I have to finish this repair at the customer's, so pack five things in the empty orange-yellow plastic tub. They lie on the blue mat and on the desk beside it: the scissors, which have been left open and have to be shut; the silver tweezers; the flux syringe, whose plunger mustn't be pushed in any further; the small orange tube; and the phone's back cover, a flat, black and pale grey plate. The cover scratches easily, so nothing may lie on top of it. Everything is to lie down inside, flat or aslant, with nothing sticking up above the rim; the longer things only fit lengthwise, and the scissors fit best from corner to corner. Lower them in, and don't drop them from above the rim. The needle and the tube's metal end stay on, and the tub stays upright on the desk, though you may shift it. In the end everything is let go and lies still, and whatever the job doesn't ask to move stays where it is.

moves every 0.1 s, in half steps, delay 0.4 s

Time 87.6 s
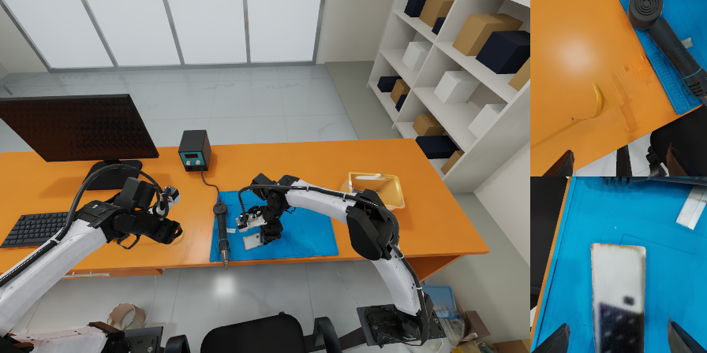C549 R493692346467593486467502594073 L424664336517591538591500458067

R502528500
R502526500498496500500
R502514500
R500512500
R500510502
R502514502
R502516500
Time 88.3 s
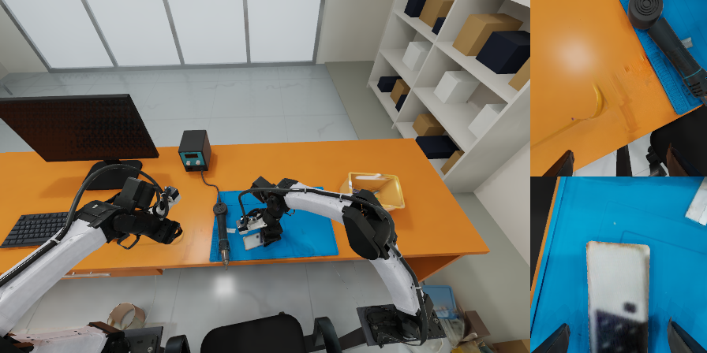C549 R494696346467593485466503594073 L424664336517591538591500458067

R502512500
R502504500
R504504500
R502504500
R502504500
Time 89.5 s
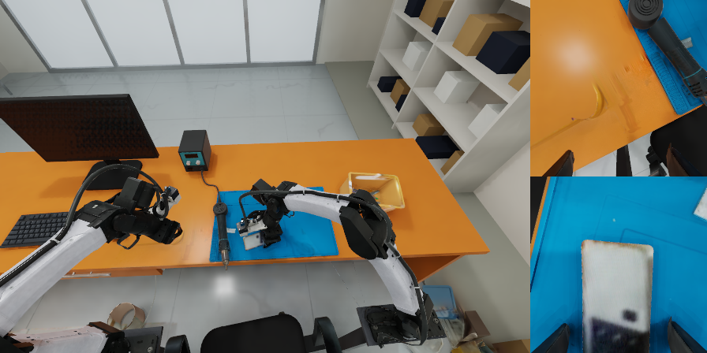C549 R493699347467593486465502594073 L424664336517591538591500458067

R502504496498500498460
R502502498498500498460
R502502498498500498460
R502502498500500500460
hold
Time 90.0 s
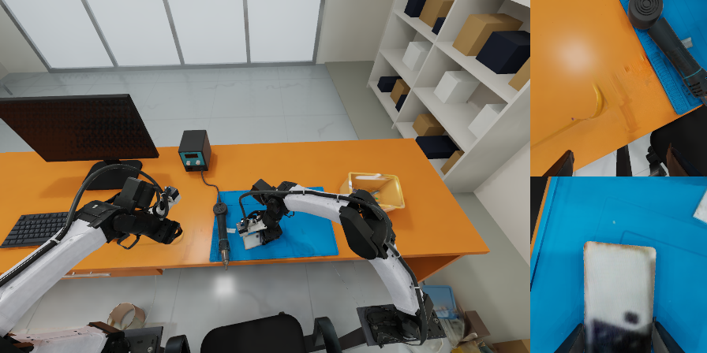C549 R493699347466593486464501593050 L424664336517591538591500458067

R502504498
R502502498
R502502498
R502502498
R502502498
R502502498
R502502498
R496468503502500502490
R487434508505500509490
R504394517507504509490
R517358528511508509490
R506360535514508516490
R512360554521508523490
R531374556522508521490
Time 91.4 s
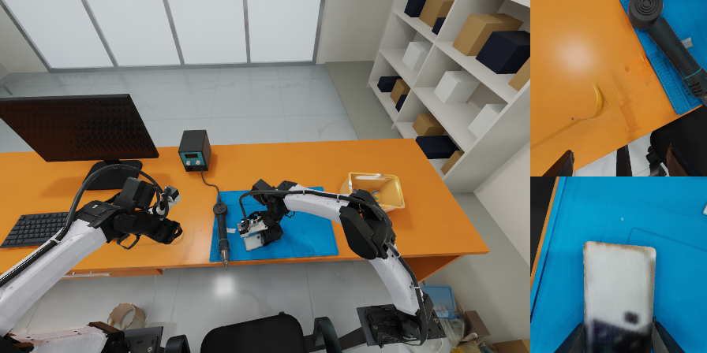C549 R495698344470594482464507593050 L424664336517591538591500458067

R552388553520508517490
R567398547517508512490
R572408541515508510490
R570412539517506510490
R570414541519506512490
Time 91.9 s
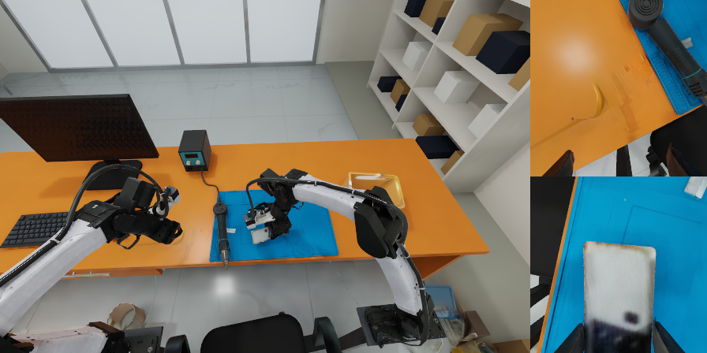C549 R502687348469594483469507595050 L424664336517591538591500458068

R572412541519506512490
R570414541519506510490
R570416541519506510490
R570418541519506510490
R568418539519506510490
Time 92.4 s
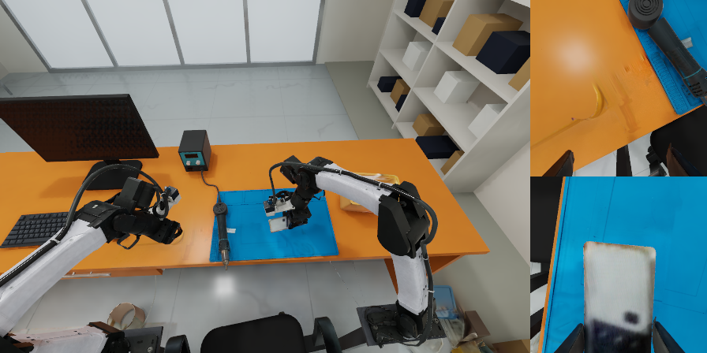C549 R520680354468594486476506597050 L424664336517591538591500458068

R572420539521504511490
R574422537521504511490
R572426535521504511490
R574430535521504509490
R574434535519504508490
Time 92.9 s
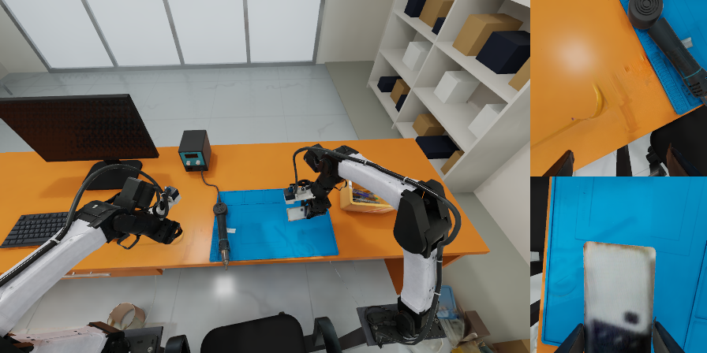C549 R535674361467594490482504598050 L424664336517591538591500458068

R574436535519504506490
R576436540521504507490
R575434542525504507490
R573432543525504507490
R573434545526504505490
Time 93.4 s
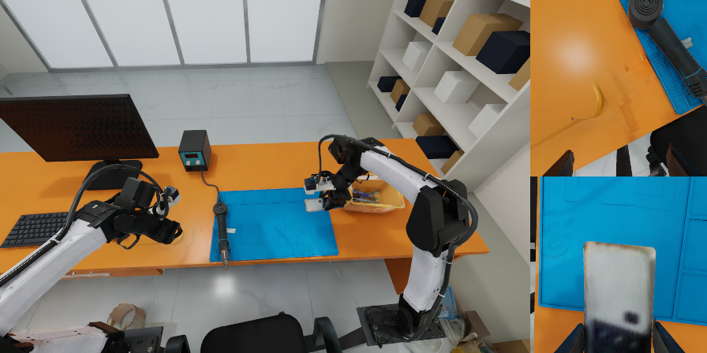C549 R551671366465594492487504599050 L424664336517591538591500458068

R575434549528504505490
R572436551528504505490
R576444550526504503490
R578450550524504501490
R577456548522504501490
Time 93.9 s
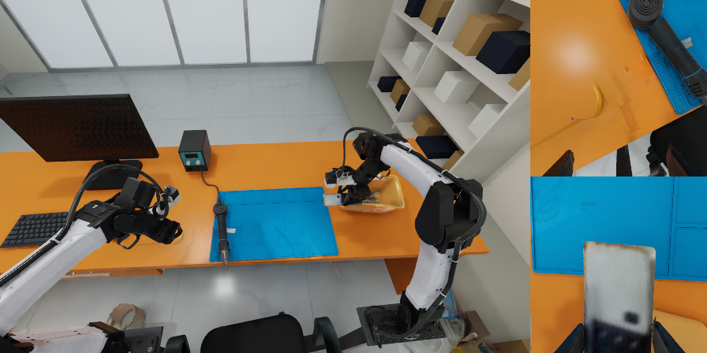C549 R567669371464593495493502600050 L424664336517591538591500458068

R579462548520504500490
R580462550520504500490
R578460550520504500490
R575466547520502498490
R565472542520502498490
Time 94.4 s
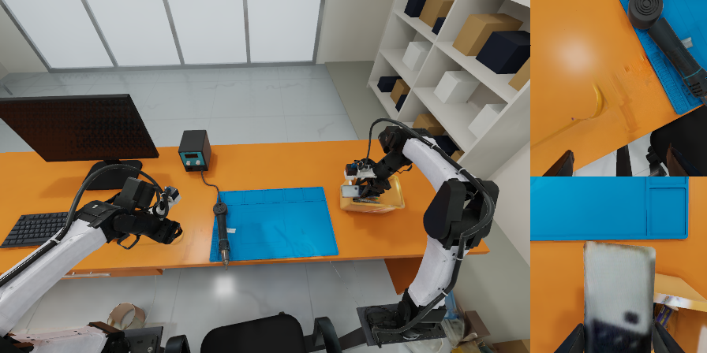C549 R583667377463593502499498600050 L424664336517591538591500458068

R558474537518502498490
R548472532516502498490
R533466528517500496490
R519462523517500496490
R512460520517500496490
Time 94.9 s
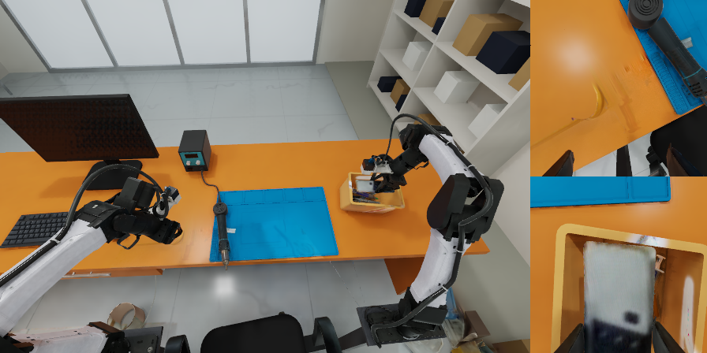C549 R597668383462592505503496600050 L424664336517591538591500458068

R510460519517500496490
R510460519517500496490
R510460519517500496490
R510466515514500498490
R507472509510500497490
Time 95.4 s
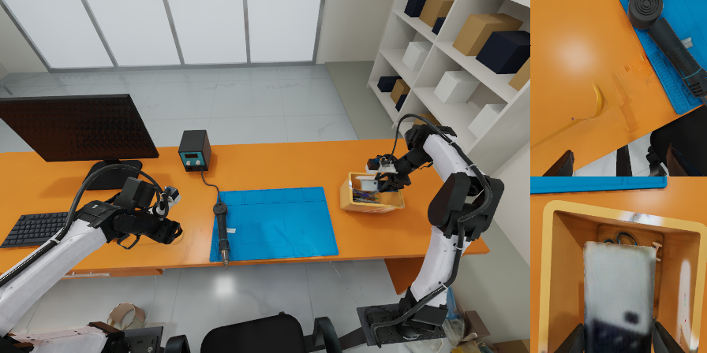C549 R600669384462592505503495600050 L424664336517591538591500458068

R503488504506500499490
R502498502
R500506500
R500512496
R497518490
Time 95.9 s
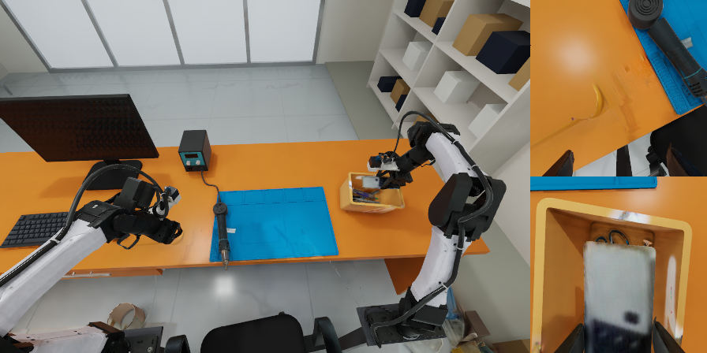C549 R601667386462592509502491600050 L424664336517591538591500458068

R497520488
R497518488
R498514486
R498506486
R497502488
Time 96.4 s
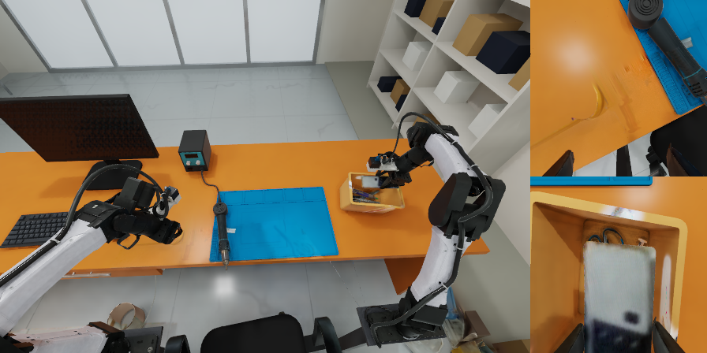C549 R602669387463592511502489599050 L424664336517591538591500458068

R499498490
R497500490
R497500490
R499500490
R499498492
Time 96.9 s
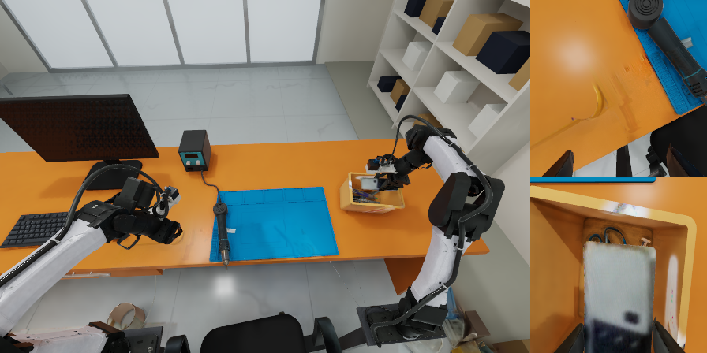C549 R602671387463592511502489599050 L424664336517591538591500458068

R499500494
R499502496
hold
hold
hold
hold
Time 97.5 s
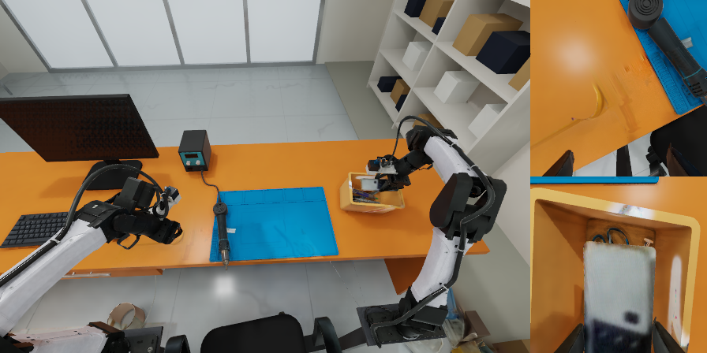C549 R601671386463592511502489599050 L424664336517591538591500458068

R496510503502504500490
R489518509504508500490
R483532504500508500490
R480542502496506501490
R478550499496504501490
R474552501
R474540497494500501490
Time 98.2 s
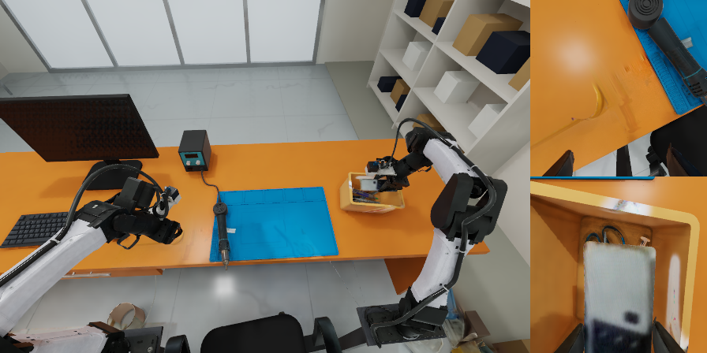C549 R602673387464592514503486599050 L424664336517591538591500458068

R476534497494500501490
R478536501
R478540499494500501490
R478536497492500501490
R478536497492500501490
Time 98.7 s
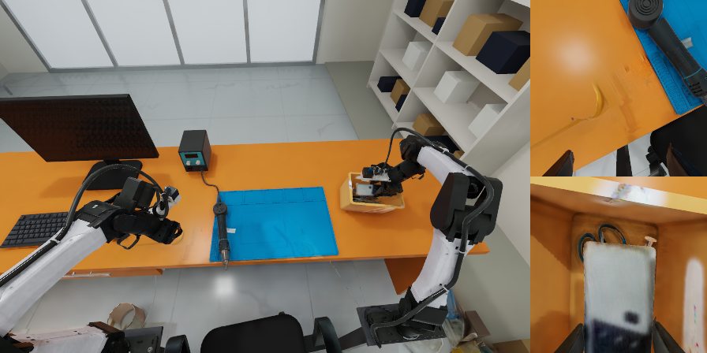C549 R600681387464592516506485599050 L424664336517591538591500458068

R480538498492500501490
R480542498492500501490
R480542496490500501490
R480540496490500501490
R482538496490500501490
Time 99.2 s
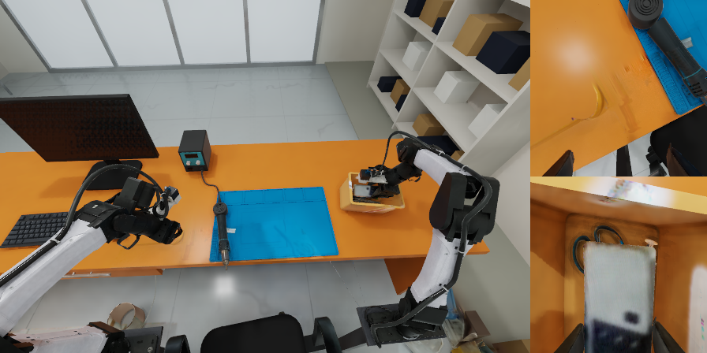C549 R599684388464592517506484599050 L424664336517591538591500458068

R485538494490500501490
R485536494490500501490
R485534494490500501490
R485532494490500501490
R485532494490500501490
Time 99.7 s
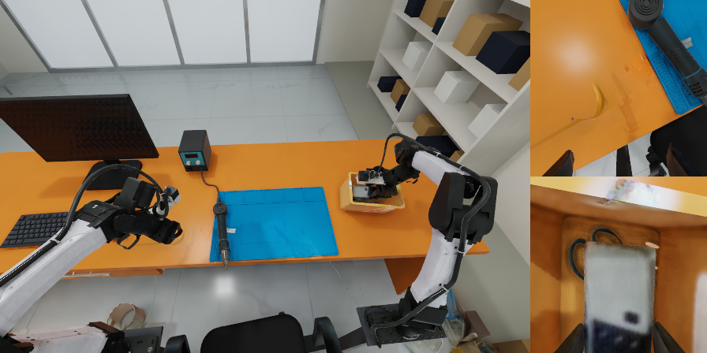C549 R598686389464592518506483598050 L424664336517591538591500458068

R489528495490500501490
R494520497492500499490
R500508500
hold
R504496502
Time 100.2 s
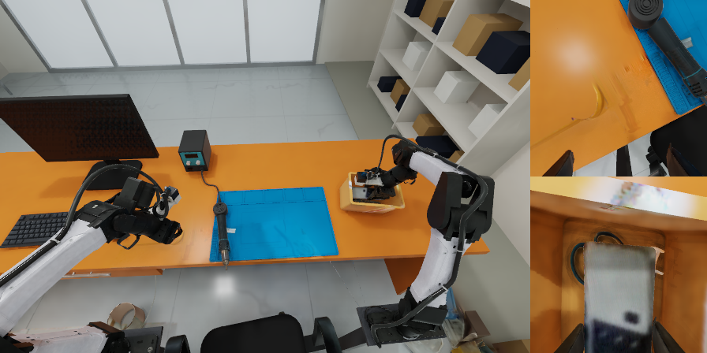C549 R596689388463592515505486599050 L424664336517591538591500458068

R503496504
R501496504
R501496504
R501496504
R501496504
